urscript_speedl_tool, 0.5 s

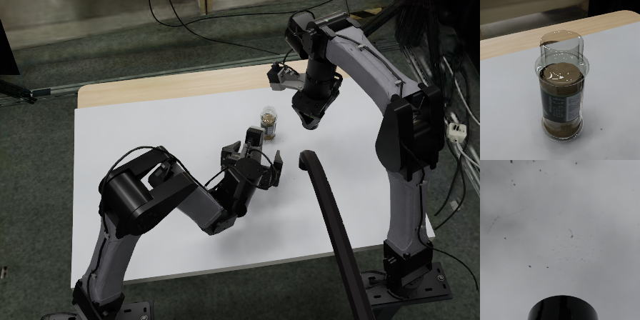R 165 887 719, 0 100 0, 55 0 83, 41. L 48 973 689, 28 25 93, 96 0 -29, 89. Camera 1043, 1 83 56, 100 -1 0

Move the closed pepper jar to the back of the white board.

speedl(in_tool([0.000, 0.000, -0.001, 0.00, 0.00, -0.01]), a=5) # right
rq_move(255) # right
speedl(in_tool([0.004, 0.012, 0.100, -0.02, 0.44, 0.00]), a=5) # left
rq_move(5) # left
